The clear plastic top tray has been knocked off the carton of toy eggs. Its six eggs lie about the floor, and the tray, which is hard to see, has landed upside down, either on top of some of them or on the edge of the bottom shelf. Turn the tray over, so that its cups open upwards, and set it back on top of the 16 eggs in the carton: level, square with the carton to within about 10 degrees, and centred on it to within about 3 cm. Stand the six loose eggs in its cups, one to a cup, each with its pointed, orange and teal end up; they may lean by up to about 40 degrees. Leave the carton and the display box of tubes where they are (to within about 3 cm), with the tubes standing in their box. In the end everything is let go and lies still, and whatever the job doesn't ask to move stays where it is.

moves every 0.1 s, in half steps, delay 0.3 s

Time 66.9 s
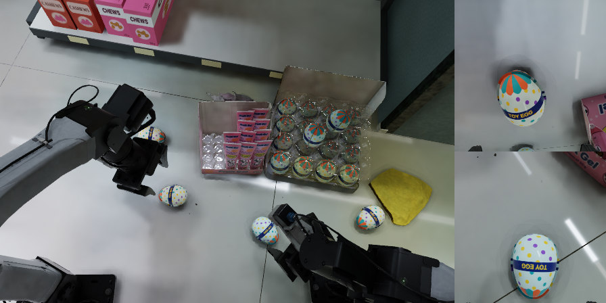C567 R535675279451576542567502574074 L471674310535593490532498595066

R501504503 L514494489493498492500
L513494491494498493500
L510494492495498496500
L508496493
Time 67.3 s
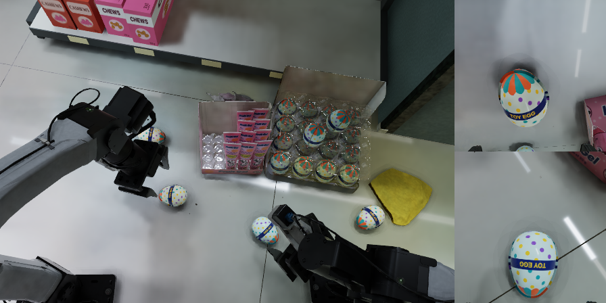C567 R536676279452577542567501574074 L471675309536592489531500595066

L504496495
hold
hold
hold
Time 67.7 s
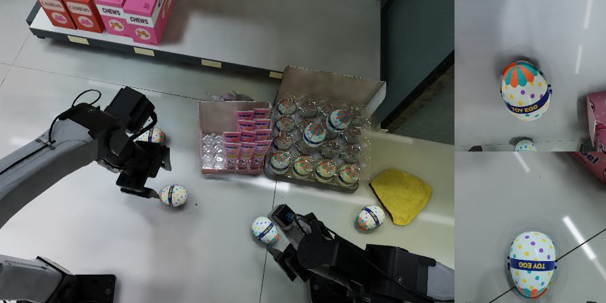C567 R536676280453577542567501574074 L473674308539591487530501595066

R495516506499504497500
R488532512496506494500
R485554519492508490500
R481568522490508489500
R484564515493504492500
